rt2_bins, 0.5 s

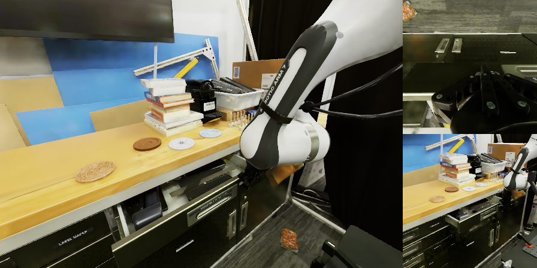R 460 -40 231, 26 2 -97, -3 100 1, 0. Camera 158 338 626, 78 -50 -38, -55 -83 -4

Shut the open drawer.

0 172 130 128 128 106 128 255
